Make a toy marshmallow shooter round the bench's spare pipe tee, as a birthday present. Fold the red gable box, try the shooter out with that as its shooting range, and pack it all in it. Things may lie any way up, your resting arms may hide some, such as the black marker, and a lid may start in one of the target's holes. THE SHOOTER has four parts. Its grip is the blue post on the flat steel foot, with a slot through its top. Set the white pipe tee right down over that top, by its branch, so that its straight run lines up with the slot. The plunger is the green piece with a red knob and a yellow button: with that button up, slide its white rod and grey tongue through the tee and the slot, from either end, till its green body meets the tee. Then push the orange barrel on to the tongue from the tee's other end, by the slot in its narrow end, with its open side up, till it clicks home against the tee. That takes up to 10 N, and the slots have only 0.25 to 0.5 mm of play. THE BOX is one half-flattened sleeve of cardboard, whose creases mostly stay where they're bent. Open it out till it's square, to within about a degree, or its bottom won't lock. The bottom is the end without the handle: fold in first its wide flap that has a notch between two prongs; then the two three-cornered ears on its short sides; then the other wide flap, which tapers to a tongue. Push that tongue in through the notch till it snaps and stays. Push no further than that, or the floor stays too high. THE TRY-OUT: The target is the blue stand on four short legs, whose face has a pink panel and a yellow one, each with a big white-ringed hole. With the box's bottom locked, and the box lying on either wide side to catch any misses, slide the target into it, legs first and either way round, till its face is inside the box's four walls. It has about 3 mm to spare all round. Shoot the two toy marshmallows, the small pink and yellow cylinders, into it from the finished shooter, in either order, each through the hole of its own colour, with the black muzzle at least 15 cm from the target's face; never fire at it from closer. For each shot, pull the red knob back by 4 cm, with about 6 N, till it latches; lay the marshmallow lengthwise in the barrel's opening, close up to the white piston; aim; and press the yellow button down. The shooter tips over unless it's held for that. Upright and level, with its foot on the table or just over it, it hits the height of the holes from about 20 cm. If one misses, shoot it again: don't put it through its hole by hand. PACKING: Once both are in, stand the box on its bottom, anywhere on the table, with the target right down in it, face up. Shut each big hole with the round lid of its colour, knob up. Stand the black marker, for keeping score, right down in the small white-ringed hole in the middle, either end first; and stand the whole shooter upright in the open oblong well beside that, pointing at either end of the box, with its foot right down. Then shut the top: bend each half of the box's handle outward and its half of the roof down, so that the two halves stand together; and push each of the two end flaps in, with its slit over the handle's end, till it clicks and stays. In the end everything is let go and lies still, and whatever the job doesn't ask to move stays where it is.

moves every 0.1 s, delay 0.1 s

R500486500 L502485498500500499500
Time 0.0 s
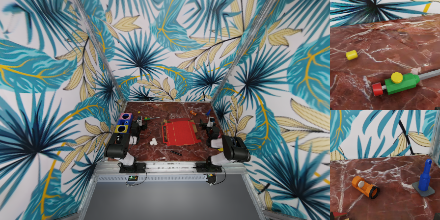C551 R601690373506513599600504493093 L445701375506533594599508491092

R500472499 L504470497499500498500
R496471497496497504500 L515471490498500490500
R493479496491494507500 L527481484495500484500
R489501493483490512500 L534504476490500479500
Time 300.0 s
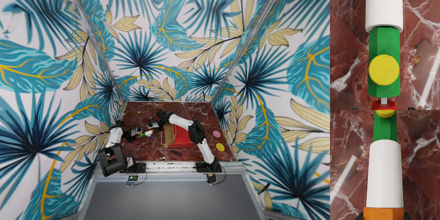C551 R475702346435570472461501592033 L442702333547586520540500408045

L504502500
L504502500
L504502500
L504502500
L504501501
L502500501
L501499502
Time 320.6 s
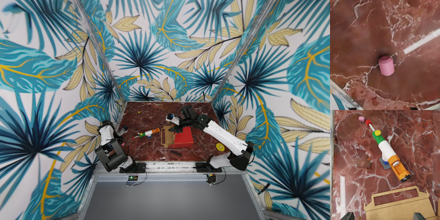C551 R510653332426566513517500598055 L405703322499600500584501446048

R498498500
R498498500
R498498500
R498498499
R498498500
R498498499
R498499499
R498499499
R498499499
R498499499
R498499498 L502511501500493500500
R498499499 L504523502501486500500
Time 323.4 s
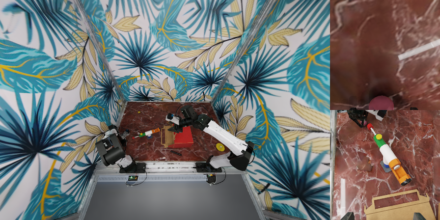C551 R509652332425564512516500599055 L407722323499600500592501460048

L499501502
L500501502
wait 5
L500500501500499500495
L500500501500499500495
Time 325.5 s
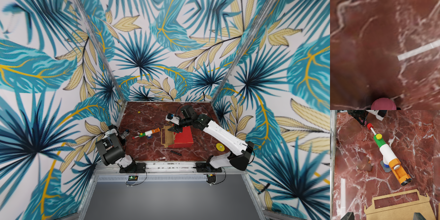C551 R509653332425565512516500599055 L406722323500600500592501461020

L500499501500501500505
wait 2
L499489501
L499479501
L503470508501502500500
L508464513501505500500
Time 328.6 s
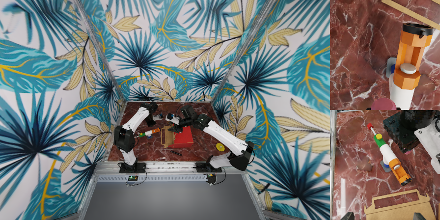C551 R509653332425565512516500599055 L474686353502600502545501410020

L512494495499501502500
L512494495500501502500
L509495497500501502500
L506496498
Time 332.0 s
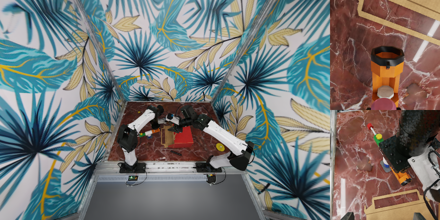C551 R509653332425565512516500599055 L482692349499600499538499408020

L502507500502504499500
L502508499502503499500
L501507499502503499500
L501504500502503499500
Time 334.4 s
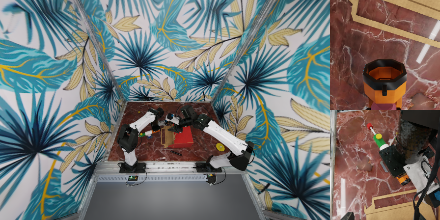C551 R509653332425565512516500599055 L482699349499600500534500406020

L501507501
L501507501
L501504501
L501502501
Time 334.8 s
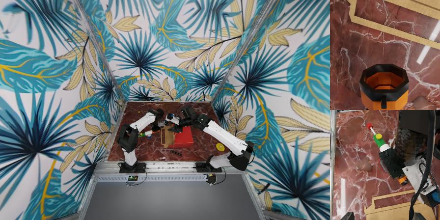C551 R509653332425565512516500599055 L482701349500600500534501406020

hold
hold
L500500499500500500518
L500500499500500500518
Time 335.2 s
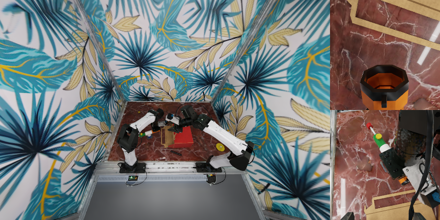C551 R509653332425565512516500599055 L482701349500600501534501406023

L500500499500500500511
hold
hold
hold
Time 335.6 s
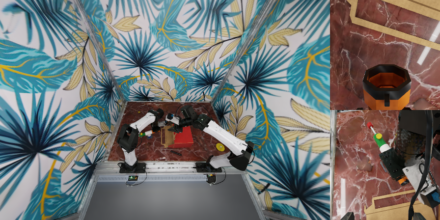C551 R509653332425565512516500599055 L482701349500600501534501406037

L500488500
L500477500
L500466499
L501459500
L499469498
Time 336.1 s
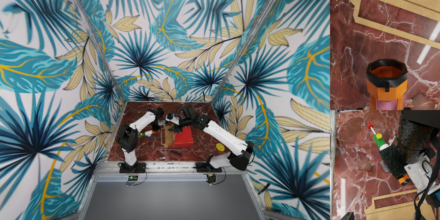C551 R509653332425565512516500599055 L483696349500600501534501406037

L498481496
L497492495
L498495497
L499495499
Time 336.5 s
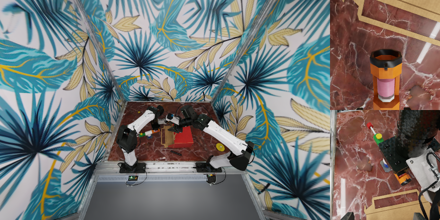C551 R509653332425565512516500599055 L483691349500600501534501406037

L500495500
L500495500
L500495500
L500495501
L500495501
L500495500
L500495500
L500495500
L500495501
L499484500501499499500
L497473499501498497500
L489473495505495492500
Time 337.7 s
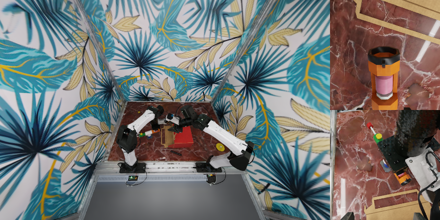C551 R509653332425565512516500599055 L482690348500600500534501406037

L481479490509492486500
L473488486510490483500
L475493489512490481500
L481496495513491479495
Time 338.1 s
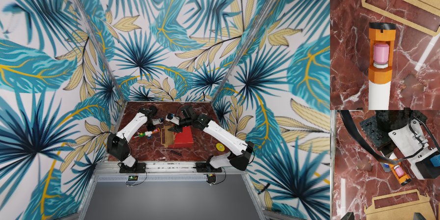C551 R509653332425565512516500599056 L474684343510599509542504409037

L484496497514492478495
R490510504500496498500 L487495500513493480490
R481521507501492495500 L491493501513495482490
R473528511502489494500 L493494503512496483490
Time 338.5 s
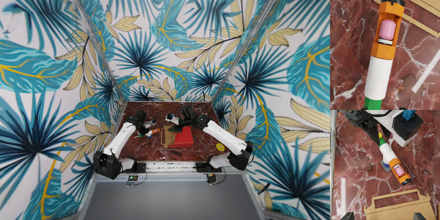C551 R508655333426566511515501599056 L465683338525594522554506416027

R468525511504486495500 L492495501511496484490
R466518509506484497500 L490494500511496484490
R465513508507484498500 L491493500511497484493
R465515507507483498500 L491493500511497484494
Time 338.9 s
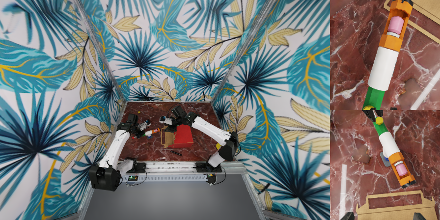C551 R500668338432574503505500600056 L460683336535588534561506421012

R466518507506483497500 L491493499511498484495
R467520506505483496500 L491493498511498485495
R468522505504483495500 L491492498512498485500
R470522503504484495500 L492491498512499485500
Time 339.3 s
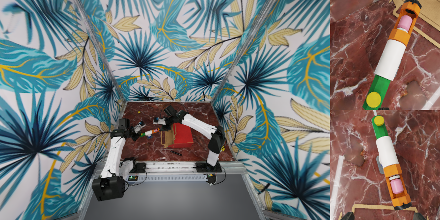C551 R490677342436577497491496599056 L453682334542579544569504427000

R474520501503485495500 L493492498511500486500
R481515499502488496500 L497492499510501488500
R484511499502489496500 L499493498508502489500
R487508498502491497500 L499494497507502490500
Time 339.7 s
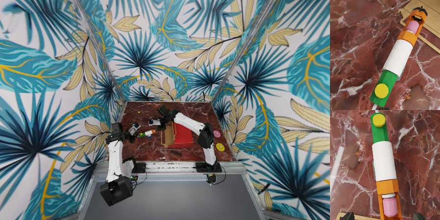C551 R482684345441580492479494598056 L449681332547570554573503432000

R488507498501492497500 L498495497507501491500
R491509496501493497500 L500496497506502492500
R492508496500494497500 L501496497505502492500
R493507496500494497500 L501495498505502493500
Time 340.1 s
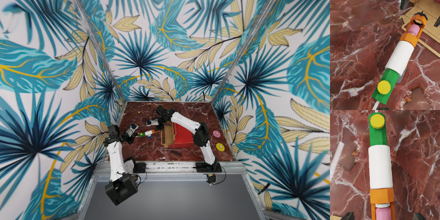C551 R478687346443582490473493596056 L447680331550565558575502433000

R492505497500495497500 L501496499504501493500
R492506496501495497500 L501497499504501493500
R494506495500495497500 L500497499503501493500
R496505494500496498500 L501497499503501494500
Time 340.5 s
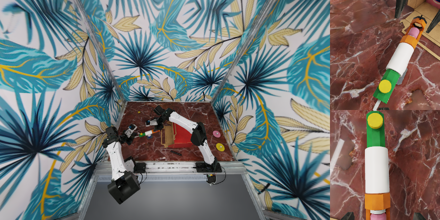C551 R476689347445583489470493595056 L445679330551561560575502434000

R497502494500497499500 L503498500502501494500
R498501494500497499500 L504498501502502495500
R498500494 L503498501501501495500
R498500494 L502498501501501496500
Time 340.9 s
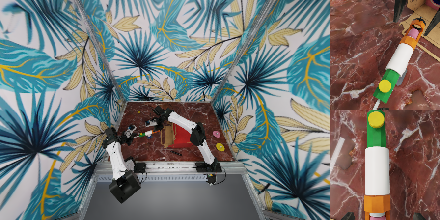C551 R476690347446583488469493595056 L445679330552560561575502434000

R498500494 L502498501501501496500
R498500495 L502498502501501496500
R498500495 L502498502501500496500
R498500495 L502498502501500496500
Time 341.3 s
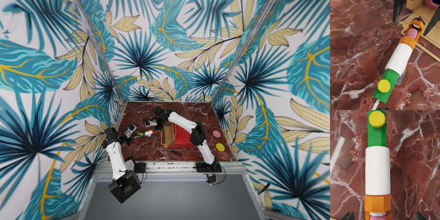C551 R476690347446583488468493595056 L445679330552560561575502433000

R497500495 L502498502501500496500
R497500495 L502498502501500495500
R497500495 L502498502501500495500
R497500495 L502498502501500495500
R497508495498498497500 L501499502501500495500
R497516494497498495500 L501499502501500495500
R497523494496498494500 L501498502501500497500
R499525493495498493500 L502498502
R499519493496498494500 L501499502
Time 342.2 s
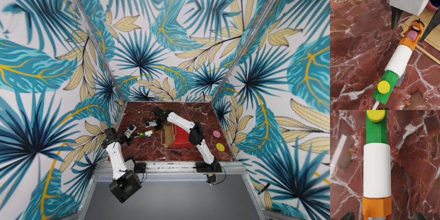C551 R476695347449585486468496595056 L446679330553559561575502434000

R498513494498498496500 L501499502
R499509494499498498500 L501499502
R498508493499498499500 L501499502
R498508493499498499500 L501499502
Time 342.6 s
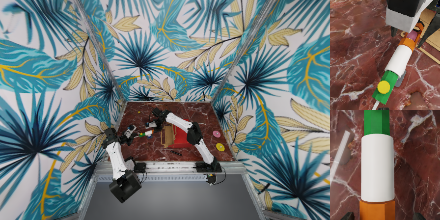C551 R476699347452586485468499595056 L446679330553559561575502434000

R499510493499498498500 L501499502
R498511493499498499500 L501499502
R498513493499497499500 L501499502
R499513493498497499500 L500499502
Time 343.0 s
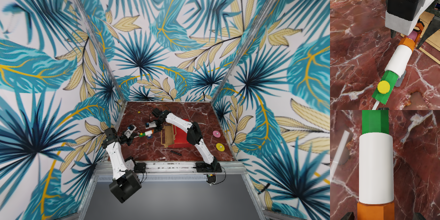C551 R476700347452586485468499595056 L446679330553559561575502434000

R498508493 L500499502
R498507493 L501499502
R499507493 L501499502
R499508493498498498500 L501499502
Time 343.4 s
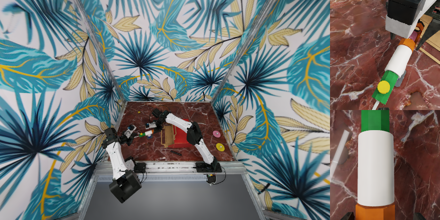C551 R475701347452586485467498595056 L446679330553559561575502434000

R499508492498498498500 L501499502
R499507492498498498500 L501499502
R499507493498498499500 L501499502
R499507493498498499500 L501499502
R499507492498498499500 L501499502
R499507492498498498500 L501499502
R500507492498498498500 L501499502
R499506492498498498500 L501499502
R499506492498498499500 L501499502
R499506492498498498500 L501499502
R499506492498498498500
R499506492498498498500
R499506492498498498500
R499506492498498498500
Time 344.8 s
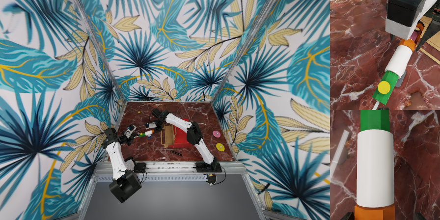C551 R475702347452586485467499594056 L446679330553558562575502434000

R500505493
R500501496
hold
R500497500
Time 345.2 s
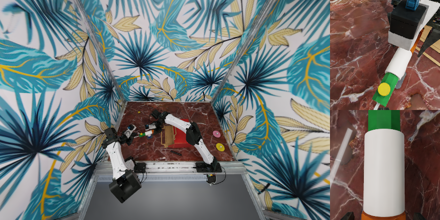C551 R475704345454587483466501594056 L446678330554557562575501434000

R499497501
R499497501
R499497501
R499497501
R499497501
R499497501
R499497501
R499497501
R499497501
R499497501
R499497501
R499497501
hold
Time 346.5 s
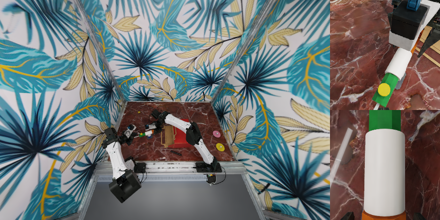C551 R475703345454587483466501594056 L446678330554557562575501434000

hold
hold
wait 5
R500500500500500501460
R500500500500500501460
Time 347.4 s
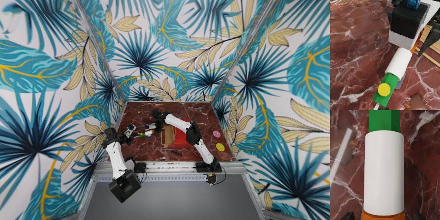C551 R475703345454587483466500594046 L446678330554557562575501434000

R500500500500500501464
R500500500500500501468
R500500500500500501468
R500500500500500501468
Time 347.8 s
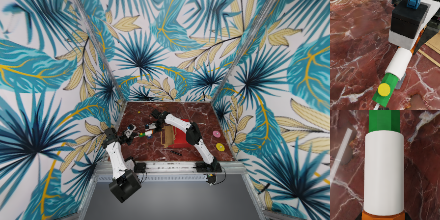C551 R475703346454587483466500594033 L446678330554557562575501434000

hold
hold
hold
hold
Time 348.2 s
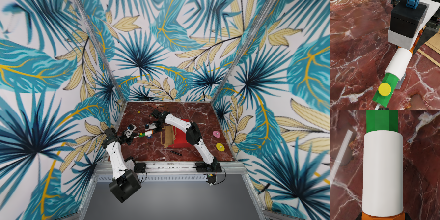C551 R475703346453586482466501594033 L446678330554557562575501434000

hold
hold
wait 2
R502498499 L504505505
R503496499500501499490 L509509510
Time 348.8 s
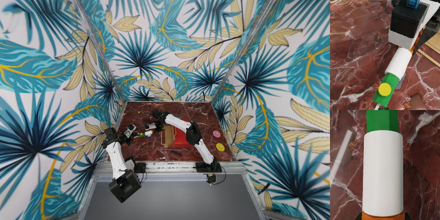C551 R475703346453586482466500594033 L446678330554557562575501434000

R504497499500503498490 L512512516
R506498499500504498490 L509511519
R506498499500504498490 L502505518503496502500
R505498500500503498490 L498504518503495502500
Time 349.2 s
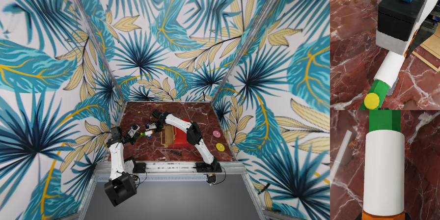C551 R475703345452586483466500594033 L452684332558557557572496430000

R503498501500503498490 L497503517503495503500
R503498500500503498490 L499504515503496503500
R503498500500503498490 L499504513503497503500
R503498500500502498490 L497505511503497502500
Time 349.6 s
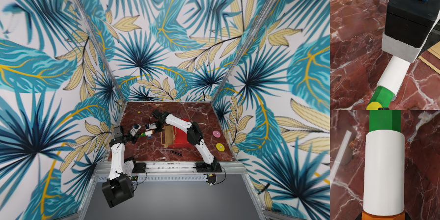C551 R476703345452586483467500594033 L453686335557557559573497432000

R503498500500502498490 L496505510503497502500
R503498500500502498490 L496506508502497502500
R503498500 L496505507502498503500
R503498500500502498490 L496502507503498503500
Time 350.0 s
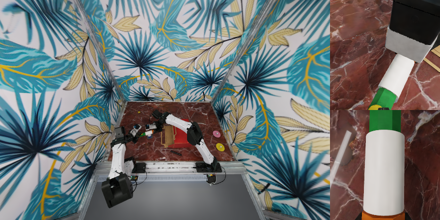C551 R476703345452586483467500594033 L453688336557557559574497433000

R503498500500502498490 L496500506503498503500
R503498500 L496499505503499503500
R503498500 L496498505502499502500
R502498501 L496498505502499502500
